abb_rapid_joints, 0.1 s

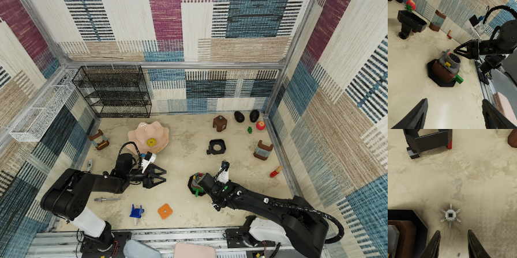R joints 50 66 30 -31 41 57, 228 -205 67, 67 -20 -71, -28 -96 1, 34. L joints -17 94 26 40 71 -6, 244 69 106, 1 -99 -15, -83 -10 55, 67. Camera -132 -73 893, 64 -1 -77, -3 -100 -1
T_ROB_R: MoveAbsJ [50.3,66.0,29.9,-31.3,40.6,57.5], vmax, fine, tool0;
T_ROB_R: g_MoveTo 34.0;
T_ROB_L: MoveAbsJ [-16.6,94.4,25.9,40.2,71.1,-6.2], vmax, fine, tool0;
T_ROB_L: g_MoveTo 66.8;

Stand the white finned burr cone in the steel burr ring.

T_ROB_R: MoveAbsJ [46.6,69.4,27.9,-22.6,39.0,52.7], vmax, fine, tool0;
T_ROB_R: g_MoveTo 33.5;
